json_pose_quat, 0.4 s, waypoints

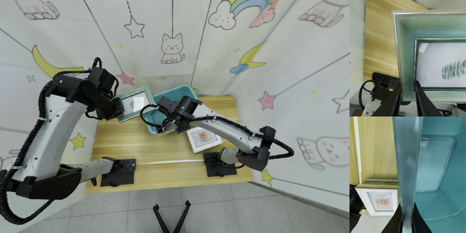R 191 -57 165, 7 -2 -100, 94 32 6, 13. L 245 233 228, 7 -2 -100, 34 -94 4, 27. Camera 46 -1 722, 33 -6 -94, -7 -100 4
{"right": {"position": [0.191, -0.057, 0.165], "rotation": [0.033, 0.581, 0.813, 0.012], "gripper": 0.013}, "left": {"position": [0.245, 0.233, 0.228], "rotation": [0.014, 0.984, 0.175, 0.034], "gripper": 0.027}}

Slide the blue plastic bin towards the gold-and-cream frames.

{"right": {"position": [0.200, -0.035, 0.151], "rotation": [0.033, 0.575, 0.817, 0.039], "gripper": 0.000}, "left": {"gripper": 0.000}}
